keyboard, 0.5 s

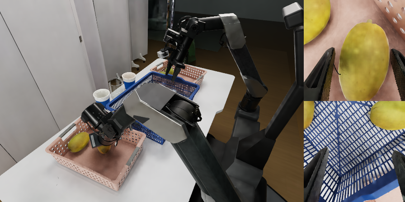R 89 407 721, -37 90 -22, -30 10 95, 72. L -194 525 417, -40 81 43, 86 17 49, 67. Camera 561, 0 62 79, 100 0 0

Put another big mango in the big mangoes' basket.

R> a40 f24 s135 k4 q3 j4 L> a1 r2 w1
